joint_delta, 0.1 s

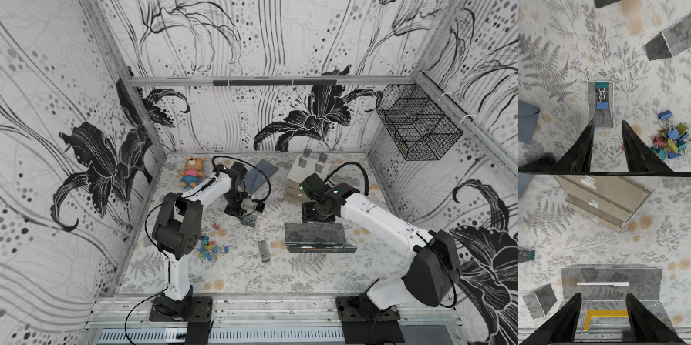R joints 34 87 70 -59 9 35, 275 -151 152, 31 0 -95, -2 -100 -1, 60. L joints -23 112 86 -61 17 83, 325 117 85, -7 -25 -97, -96 29 -1, 37. Camera -123 51 882, 64 0 -76, -1 -100 0

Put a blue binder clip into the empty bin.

R500500500500500500501 L513288265633489372499
